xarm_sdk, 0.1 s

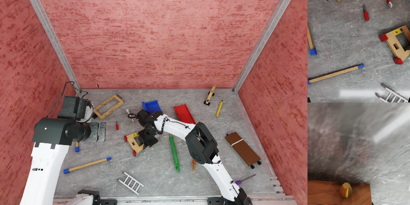R 293 95 18, -19 33 -92, -74 -67 -9, 20. L 224 288 303, 46 0 -89, 1 -100 1, 94. Camera -101 51 885, 63 -2 -77, -1 -100 1
right.set_servo_cartesian([293.5, 95.3, 17.6, -174.5, 21.9, -46.0])
right.set_gripper_position(178)
left.set_servo_cartesian([223.9, 287.8, 302.8, 179.5, -27.5, 0.9])
left.set_gripper_position(850)

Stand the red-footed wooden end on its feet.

right.set_servo_cartesian([308.6, 109.4, 48.7, -161.6, 22.1, -32.1])
right.set_gripper_position(0)
left.set_servo_cartesian([224.1, 287.7, 302.9, 179.5, -27.4, 0.9])
